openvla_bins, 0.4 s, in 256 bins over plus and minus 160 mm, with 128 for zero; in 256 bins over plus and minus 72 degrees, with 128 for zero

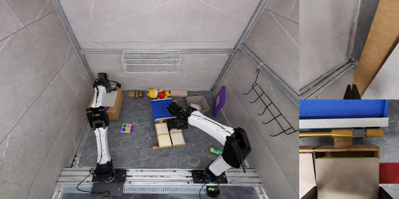R 174 188 833, -3 47 88, 99 -8 8, 76. L -365 -104 1059, -18 -3 98, 12 99 5, 0. Camera 892, 0 -65 -76

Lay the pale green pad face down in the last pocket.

128 128 134 128 128 127 98 128 128 128 128 128 128 0
